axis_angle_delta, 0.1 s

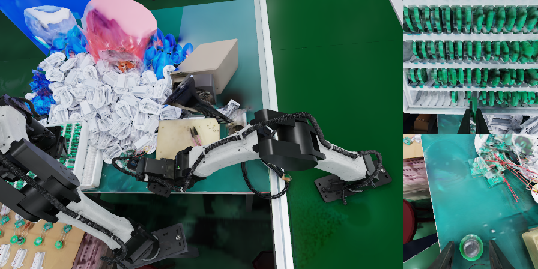R 192 249 16, 35 52 -78, 83 -56 0, 41. L 328 496 118, 1 10 -99, 98 -21 -1, 7. Camera -105 58 755, 48 1 -88, -27 -95 -15

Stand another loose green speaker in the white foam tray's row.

right position: 0.0 0.0 0.0; rotation: 0.83 -0.53 -0.16 0.1; gripper: 4.2
left position: 0.2 -0.1 -0.6; rotation: -0.78 -0.59 -0.18 0.6; gripper: 0.1
